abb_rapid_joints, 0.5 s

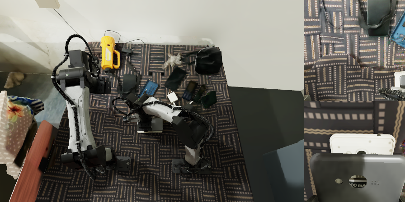R joints 51 105 73 -60 2 -42, 207 38 60, 0 -4 -100, 100 6 0, 75. L joints 13 77 98 -84 7 11, 274 250 312, 46 -2 -89, 0 -100 2, 94. Camera -132 13 932, 49 0 -87, 4 -100 2
T_ROB_R: MoveAbsJ [50.6,105.4,73.3,-59.6,1.7,-42.3], vmax, fine, tool0;
T_ROB_R: g_MoveTo 74.9;
T_ROB_L: MoveAbsJ [12.8,76.7,97.6,-84.0,7.0,11.1], vmax, fine, tool0;
T_ROB_L: g_MoveTo 94.0;

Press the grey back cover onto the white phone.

T_ROB_R: MoveAbsJ [50.1,107.7,72.6,-56.8,1.6,-42.8], vmax, fine, tool0;
T_ROB_R: g_MoveTo 64.3;
